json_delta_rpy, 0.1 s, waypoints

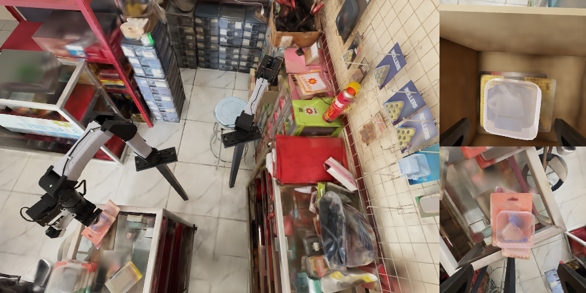R 231 -490 456, 19 -19 -96, -69 -72 0, 92. L -433 566 103, -35 4 -94, 27 96 -6, 91. Camera 466 -26 1313, -39 11 -91, 28 96 0

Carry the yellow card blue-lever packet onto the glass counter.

{"right": {"position": {"x": 0.0, "y": -0.1, "z": -0.2}, "rotation": {"roll": -0.1, "pitch": 0.3, "yaw": -0.3}}, "left": {"position": {"x": 0.3, "y": -0.5, "z": -12.9}, "rotation": {"roll": -0.3, "pitch": 0.2, "yaw": 0.7}, "grip": 1.00}}
